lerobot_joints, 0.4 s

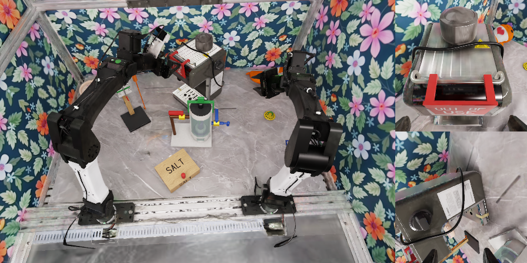R joints -12 90 76 -34 -36 69, 426 -293 230, 64 46 -61, -60 -19 -78, 40. L joints -21 106 105 -26 25 12, 485 41 315, 59 -67 -45, -75 -66 0, 89. Camera -188 -35 875, 53 -2 -85, -5 -100 -1
{"right_j1.pos": -12.2, "right_j2.pos": 89.6, "right_j3.pos": 76.3, "right_j4.pos": -33.6, "right_j5.pos": -36.4, "right_j6.pos": 68.8, "right_grip.pos": 44, "left_j1.pos": -21.5, "left_j2.pos": 106.3, "left_j3.pos": 104.9, "left_j4.pos": -26.1, "left_j5.pos": 25.0, "left_j6.pos": 11.9, "left_grip.pos": 98}

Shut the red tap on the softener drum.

{"right_j1.pos": -18.2, "right_j2.pos": 92.1, "right_j3.pos": 82.4, "right_j4.pos": -58.9, "right_j5.pos": -31.1, "right_j6.pos": 57.0, "right_grip.pos": 52, "left_j1.pos": -19.7, "left_j2.pos": 102.1, "left_j3.pos": 102.3, "left_j4.pos": -29.5, "left_j5.pos": 26.6, "left_j6.pos": 13.8, "left_grip.pos": 100}
